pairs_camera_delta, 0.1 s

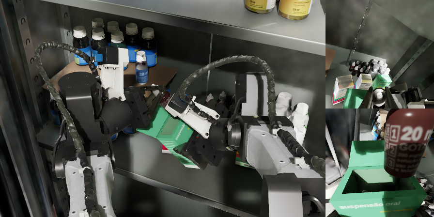R 52 50 802, -57 4 82, 49 -78 38, 78. L -11 -33 761, 69 -43 59, 65 0 -76, 18. Camera 709, 0 -79 -62

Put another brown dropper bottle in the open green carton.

R: position x=+0 y=+0 z=+0 grip=-7 | L: position x=-5 y=+2 z=+2 rotation rx=+0.7 ry=-2.1 rz=-1.2 grip=-7
